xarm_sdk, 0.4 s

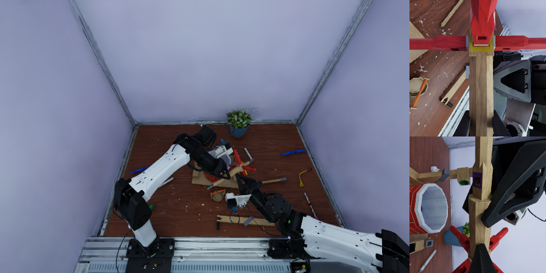R 220 -67 245, 83 56 -2, 9 -8 99, 0. L 216 -17 251, -26 -70 -67, -52 -48 70, 24. Camera -104 50 895, 64 3 -77, 1 -100 -3
right.set_servo_cartesian([220.1, -67.3, 245.5, 91.4, -6.8, 123.9])
right.set_gripper_position(0)
left.set_servo_cartesian([216.3, -16.6, 251.2, 133.6, -13.8, -33.0])
left.set_gripper_position(218)

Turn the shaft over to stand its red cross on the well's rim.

right.set_servo_cartesian([221.4, -64.7, 248.8, 91.7, -7.2, 124.3])
right.set_gripper_position(365)
left.set_servo_cartesian([207.8, -20.9, 253.9, 132.0, -13.5, -34.1])
left.set_gripper_position(0)
